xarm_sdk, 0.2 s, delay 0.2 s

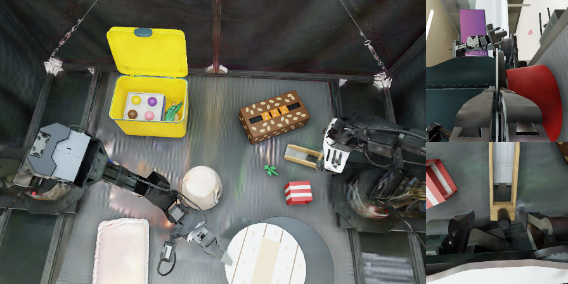R 98 -332 77, -1 -7 -100, 96 -29 1, 66. L -195 -64 107, -67 -74 0, 0 0 -100, 3. Camera -189 -24 871, 37 2 -93, 6 -100 0
right.set_servo_cartesian([98.2, -331.7, 77.1, 179.6, 4.3, 73.0])
right.set_gripper_position(826)
left.set_servo_cartesian([-195.3, -64.5, 107.5, -90.1, 0.3, 138.1])
left.set_gripper_position(36)

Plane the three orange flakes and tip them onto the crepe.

right.set_servo_cartesian([105.7, -325.9, 70.3, 179.8, 5.0, 72.7])
right.set_gripper_position(840)
left.set_servo_cartesian([-193.9, -63.7, 117.5, -89.7, 0.4, 138.7])
left.set_gripper_position(0)
